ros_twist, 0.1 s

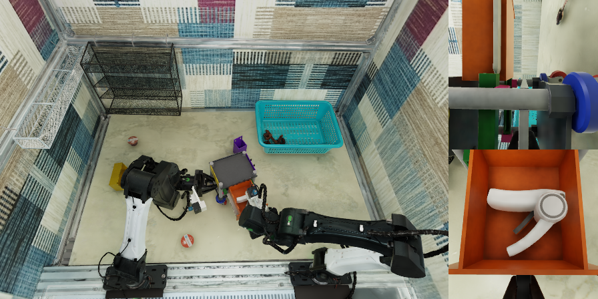R 157 -89 122, 55 19 -82, 35 -94 2, 11. L 303 30 78, -6 -100 0, -1 0 -100, 6. Camera -168 33 982, 57 -3 -82, -2 -100 1

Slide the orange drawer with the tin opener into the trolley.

right_twist: {linear: {x: 0.000, y: 0.000, z: 0.000}, angular: {x: 0.00, y: 0.00, z: 0.00}}
right_gripper: {position: 0.000}
left_twist: {linear: {x: 0.000, y: 0.000, z: 0.000}, angular: {x: 0.00, y: 0.00, z: 0.00}}
left_gripper: {position: 0.000}
